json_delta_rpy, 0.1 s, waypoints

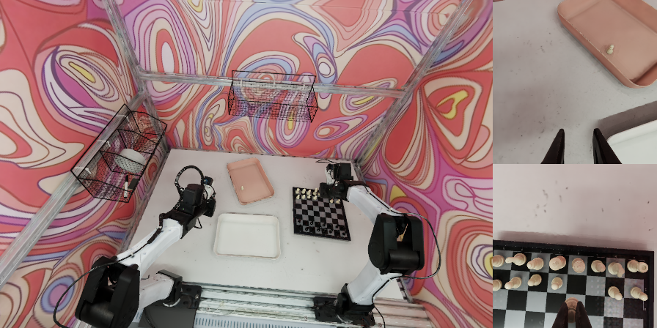R 443 -295 101, 51 1 -86, 2 -100 0, 8. L 336 218 134, 73 -19 -66, -25 -97 0, 22. Camera -93 53 882, 65 3 -76, 7 -100 3

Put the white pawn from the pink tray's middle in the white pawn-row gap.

{"right": {"position": {"x": 2.1, "y": -1.8, "z": -14.2}, "rotation": {"roll": 0.0, "pitch": 0.3, "yaw": 0.3}, "grip": 0.04}, "left": {"position": {"x": 0.4, "y": -0.9, "z": 0.3}, "rotation": {"roll": -0.2, "pitch": 0.0, "yaw": -0.5}, "grip": 0.24}}
